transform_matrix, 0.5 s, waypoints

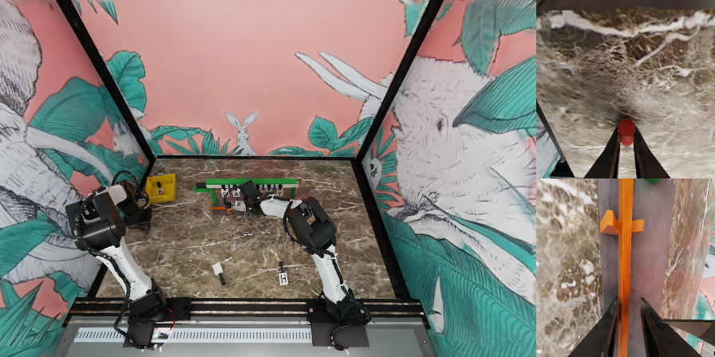R 414 25 29, 47 28 -84, 87 1 49, 29. L 311 467 15, -8 -3 -100, 23 -97 1, 17. Camera -118 -55 897, 63 -1 -78, 0 -100 1
right matrix: -0.145 0.873 0.467 0.414 0.960 0.010 0.281 0.025 0.240 0.488 -0.839 0.029; gripper: 0.029
left matrix: 0.970 0.230 -0.077 0.311 0.229 -0.973 -0.027 0.467 -0.081 0.008 -0.997 0.015; gripper: 0.017

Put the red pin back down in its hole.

right matrix: -0.150 0.884 0.443 0.384 0.961 0.025 0.276 0.005 0.232 0.467 -0.853 0.059
left matrix: 0.972 0.226 -0.069 0.312 0.225 -0.974 -0.022 0.466 -0.072 0.006 -0.997 0.015; gripper: 0.000
